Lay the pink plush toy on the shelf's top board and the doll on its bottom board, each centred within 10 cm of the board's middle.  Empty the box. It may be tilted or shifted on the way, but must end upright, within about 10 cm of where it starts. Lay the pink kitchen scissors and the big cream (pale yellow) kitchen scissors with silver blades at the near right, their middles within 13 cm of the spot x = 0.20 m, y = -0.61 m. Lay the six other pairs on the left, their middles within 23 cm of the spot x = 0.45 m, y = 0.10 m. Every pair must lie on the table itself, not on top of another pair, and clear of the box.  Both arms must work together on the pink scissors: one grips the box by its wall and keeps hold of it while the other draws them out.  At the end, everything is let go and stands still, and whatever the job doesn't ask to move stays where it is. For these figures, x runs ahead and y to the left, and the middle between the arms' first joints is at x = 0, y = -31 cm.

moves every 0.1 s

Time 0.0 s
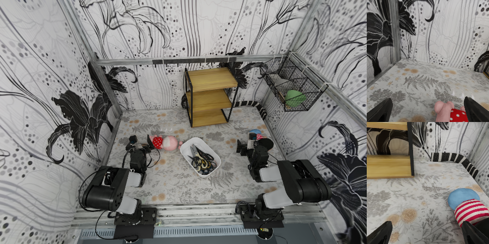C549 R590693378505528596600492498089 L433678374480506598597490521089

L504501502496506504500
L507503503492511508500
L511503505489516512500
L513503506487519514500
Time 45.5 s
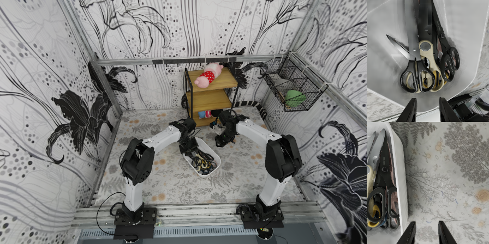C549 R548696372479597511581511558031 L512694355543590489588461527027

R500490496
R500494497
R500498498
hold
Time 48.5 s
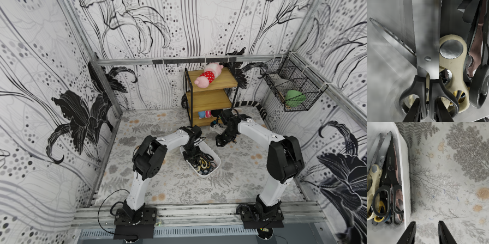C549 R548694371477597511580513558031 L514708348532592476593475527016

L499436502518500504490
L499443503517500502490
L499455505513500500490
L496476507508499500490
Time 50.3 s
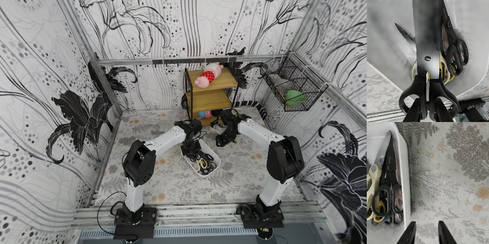C549 R548694371477597510580512558030 L510692351530595490593473524016

L468501508499501503490
L469502506499503504490
L467504505499504504490
L460505506498504505490
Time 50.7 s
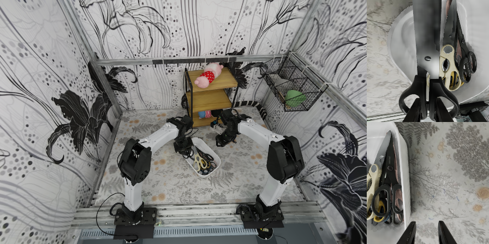C549 R548694371477597510580512558030 L502692355528595491594475524016

L467504505498503504490
L467505506498504505490
L466507506498504505490
L461508509498504506490
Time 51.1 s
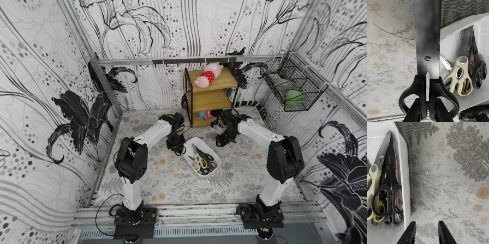C549 R548694371477597510580512558030 L489692360525596491594478524016

L468508507498503505490
L468510507497504506490
L468512508497504506490
L463515511496504506490
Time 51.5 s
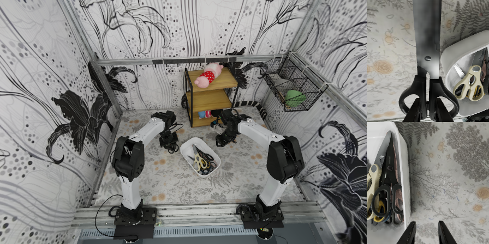C549 R548694371477597510580512558030 L480693364522597492595480524016

L469514511496503505490
L469514511496503506490
L469514511496504506490
L463514514496504506490
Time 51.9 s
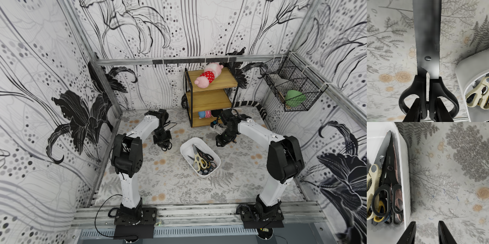C549 R548694371477597510580512558030 L469695370518598492596485524016

L469514510496503505490
L468514510496503506490
L468514510496504506490
L463515514496504506490
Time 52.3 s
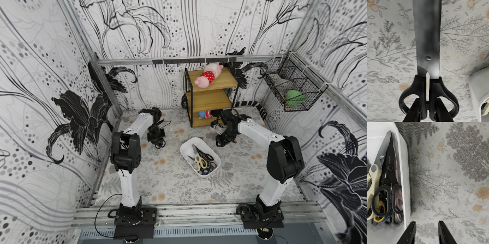C549 R548694371477597510580512558030 L458697375514599492597488523016

L470514509495503505490
L468515509495503505490
L468515509495504505490
L463516513495504505490
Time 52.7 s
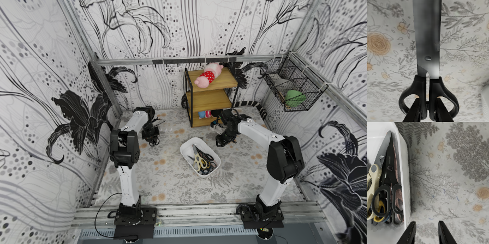C549 R548694371477597510580512558030 L448699380510599492597492523016

L469515508495502505490
L468515507494502505490
L468515508494503505490
L463516513495503505490
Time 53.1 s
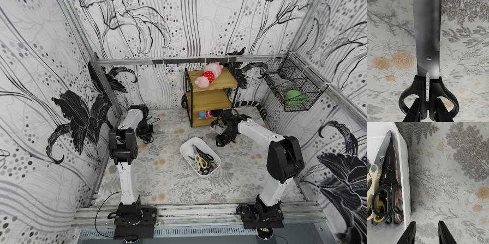C549 R548694371477597510580512558030 L439700385507599492597496523016

L470516507494503505490
L469516505494503505490
L468516507493503505490
L463517511494503505490
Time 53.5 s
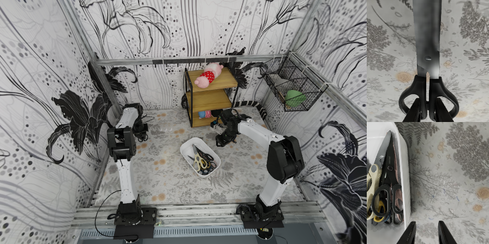C549 R548694371477597510580512558030 L427702391502600492597500523016

L470517506494502504490
L469518503493502504490
L468517505493503504490
L464519511494503505490
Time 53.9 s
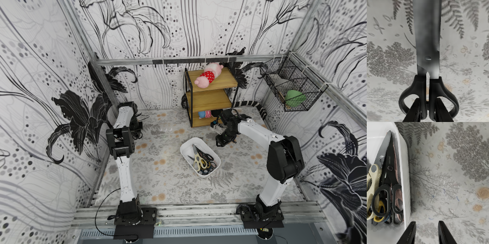C549 R548694371477597510580512558030 L417704397497600493597504522016

L469530505493502504490
L477540497491502503490
L490541493491502501490
L497539495494503501490
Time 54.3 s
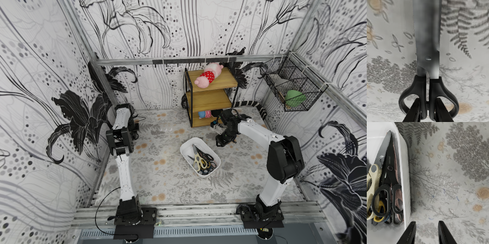C549 R548694371477597510580512558030 L410711398495599489597508522016

L500529498496502501490
L500522498497502501490
L499514502
L500513500
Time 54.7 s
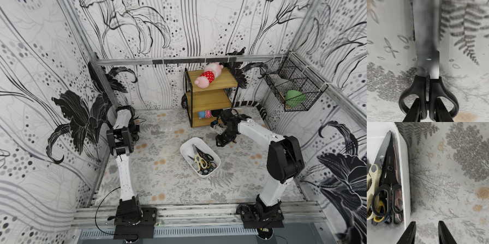C549 R548694371477597510580512558030 L409715398494599489597508521016

L501513498497501501514
L501513498497501500508
L501513497497501500506
L501512497497501500500
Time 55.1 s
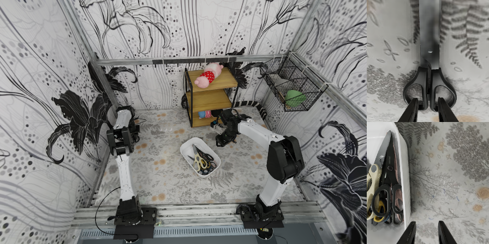C549 R548694371477597510580512558030 L409716398494599488597509521024

L502509497
L501505498
hold
L501489500
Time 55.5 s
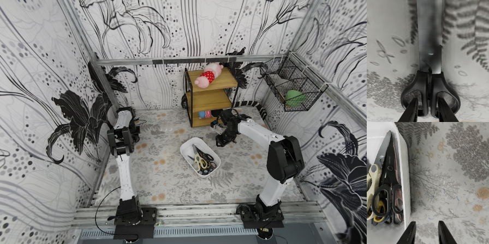C549 R548694371477597510580512558030 L409718397494599487597509520024

L501478501
R486502494495498499500 L501469502501500500500
R473503488490497497500 L502465501502500500500
R466504486486497496500 L503468496501500500500
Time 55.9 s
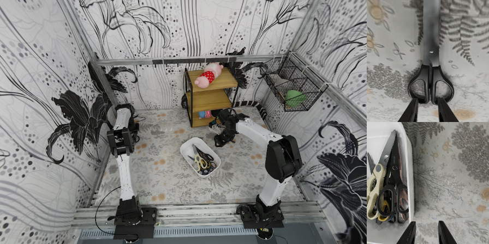C549 R544694370478597507579514560030 L409712399493599489597509521024

R467506483488498497500 L503469494502500500500
R477508480490500498500 L503465497504500501500
R484506479492500500500 L502461499506500502500
R485505482493500500500 L502458500507500502500
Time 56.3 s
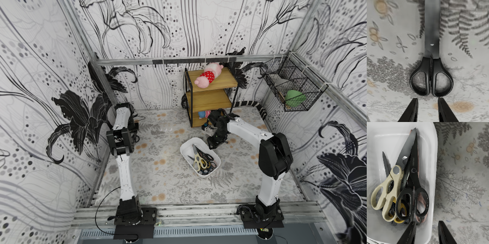C549 R536695366480598500578516561030 L409708399493599490597509521024

R487505485494500501500 L502461499507500502500
R489506486495500501500 L503465499506500501500
R490506487495500501500 L503470499505500501500
R490506488495500501500 L502471501506500501500
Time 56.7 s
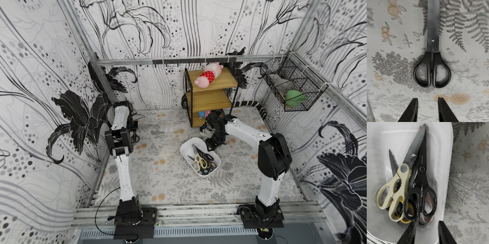C549 R534695363479598498578517561030 L409704398492599492597509521024

R489504489496500501500 L502470500506500501500
R488504489496500501500 L502468500507500501500
R491504491496500501500 L502470501506500501500
R493504493497500501500 L502474502506500501500
